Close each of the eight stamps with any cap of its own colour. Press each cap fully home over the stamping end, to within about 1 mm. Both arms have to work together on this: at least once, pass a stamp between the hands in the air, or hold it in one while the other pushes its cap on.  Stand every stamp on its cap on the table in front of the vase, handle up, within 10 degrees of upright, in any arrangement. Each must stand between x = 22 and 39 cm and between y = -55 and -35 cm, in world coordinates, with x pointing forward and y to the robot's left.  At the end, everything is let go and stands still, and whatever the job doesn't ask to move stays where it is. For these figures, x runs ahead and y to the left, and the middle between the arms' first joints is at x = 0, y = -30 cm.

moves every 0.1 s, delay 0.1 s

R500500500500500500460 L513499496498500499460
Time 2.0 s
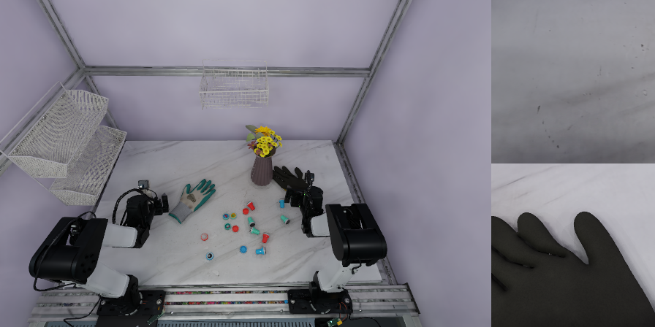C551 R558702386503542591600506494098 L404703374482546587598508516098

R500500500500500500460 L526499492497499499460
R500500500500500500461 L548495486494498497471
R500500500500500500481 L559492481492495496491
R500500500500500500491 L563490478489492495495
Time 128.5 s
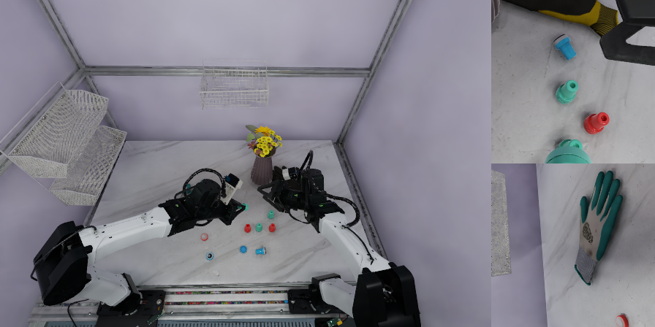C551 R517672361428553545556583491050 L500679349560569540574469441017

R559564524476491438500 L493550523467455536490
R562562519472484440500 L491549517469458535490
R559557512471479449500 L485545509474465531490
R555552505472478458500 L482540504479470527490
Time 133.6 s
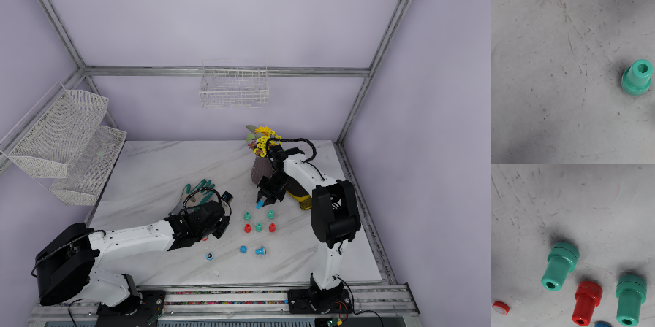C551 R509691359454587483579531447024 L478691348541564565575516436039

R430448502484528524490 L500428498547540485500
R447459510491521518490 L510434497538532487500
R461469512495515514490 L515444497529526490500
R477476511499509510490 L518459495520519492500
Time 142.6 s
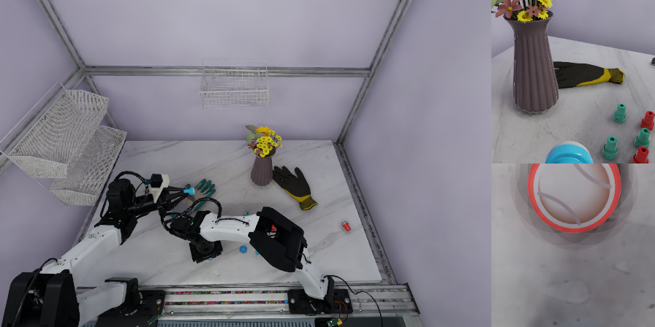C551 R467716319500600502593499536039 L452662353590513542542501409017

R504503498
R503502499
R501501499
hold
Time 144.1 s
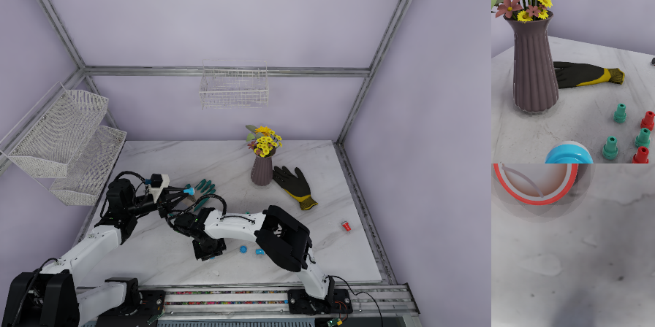C551 R473708320493600498594508532025 L452662353590513542542501409017

R514415520493510558490 L538484469500520500490
R506420520493508562490 L550477459499529500490
R501424518494506564490 L552475461499530500490
R501422517494504565490 L547480465499528500490
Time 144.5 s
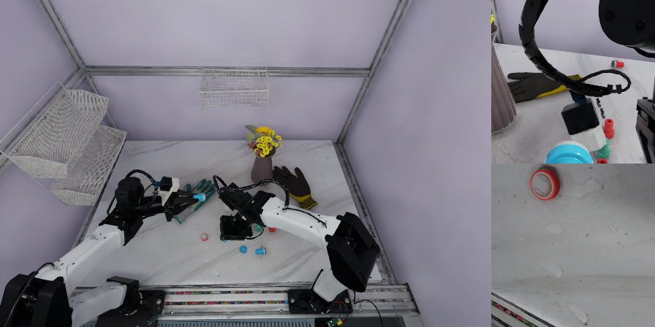C551 R485688327444583495582556512025 L466655342597512519519503402017

R502416517496503565490 L535493478497519501490
R504408518498503564490 L526500487496511502490
R501411514501500554490 L514500494497505501490
R500416510504498544490 L507498499
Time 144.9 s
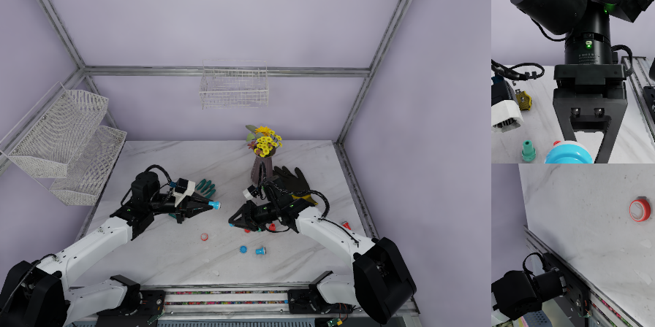C551 R490672335409542501542591494025 L476654335599513502502501400017

R494429505506496532490 L503497503
R492443500507495522490 L502497503
R494457498507496515490 L502497503
R496467497507497510490 L502497503
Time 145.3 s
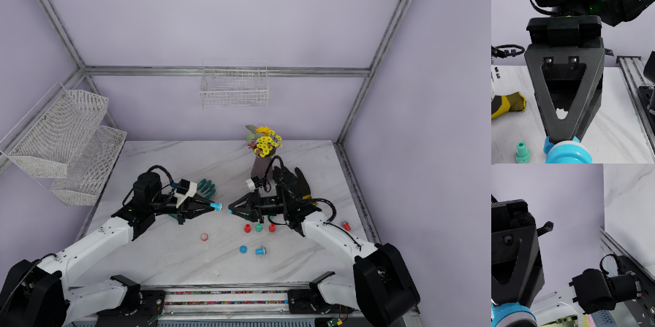C551 R488660338402521501521598494025 L476654335599513502502501400017

R498474497506497508490 L502498503
R499478496506497506490 L502500501
R499479496507498506490
R499480496507498505490
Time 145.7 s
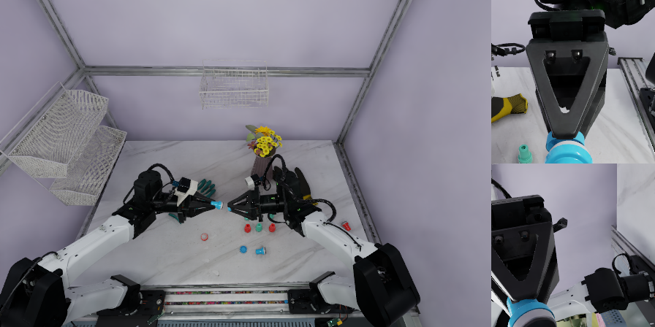C551 R488658338402518500518598494025 L477653336599513502502501400017

R500482497506498505490
R500485497505498504490
R500490498504499502490
R500494500
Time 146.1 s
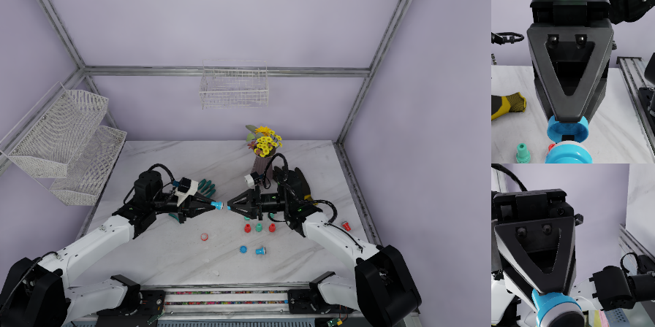C551 R488654337401514499514599499024 L477653336599513502502500400017

R500497501
R500498501
hold
hold
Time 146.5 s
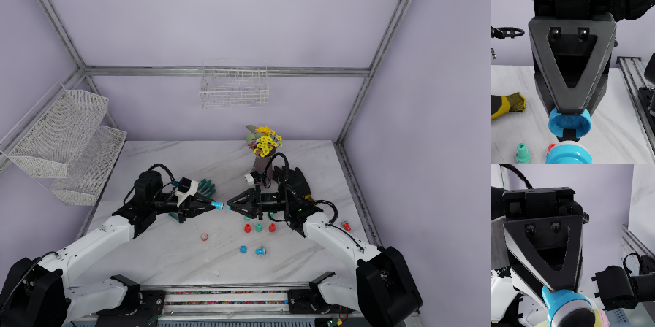C551 R488653337401514499514599500024 L477653336599513502502500400017

hold
hold
hold
hold
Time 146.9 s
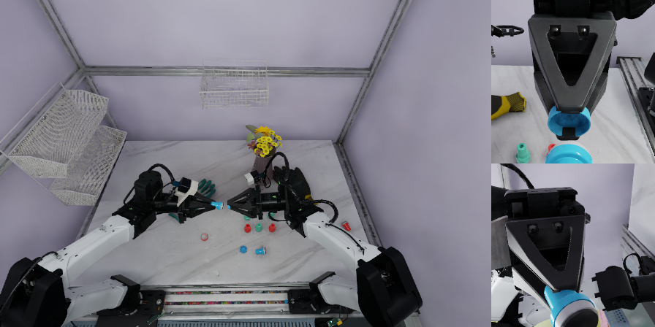C551 R488653337401514499514599500024 L477653336599513502502500400017

hold
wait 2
R497500501 L501499500
R495499501 L503498500501500499490
R494499501 L504498500
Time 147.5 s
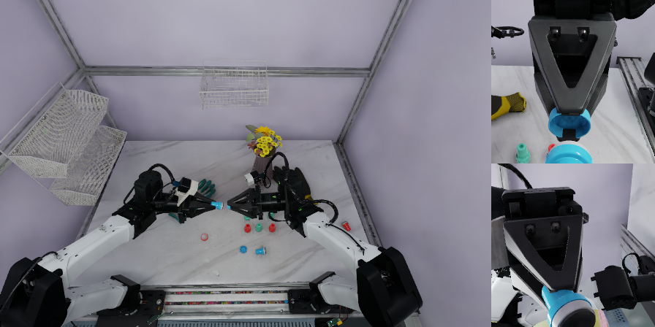C551 R487653337401514499514599500024 L477653336599513502502500400017

R494500501 L504498501
R496502502 L502498502
R497502502 L501498502
R497502503 L500497502
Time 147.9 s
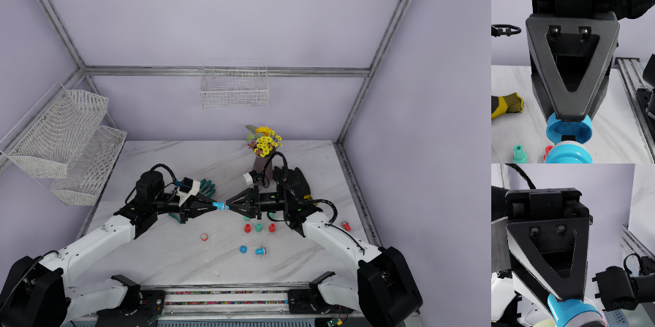C551 R487653336401514499514599501024 L478653336599513502502499400017

R497502502 L500497501
R497502502 L500497501
R498503502 L500498501
R499502502
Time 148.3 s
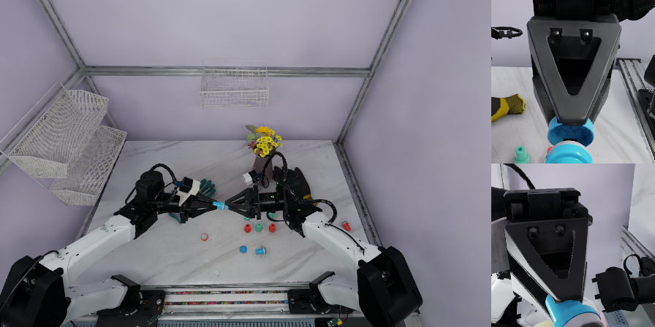C551 R486653337401515500514599501024 L478653336599513502502501400017

R499501501
R500501501
hold
R499501500 L501500500
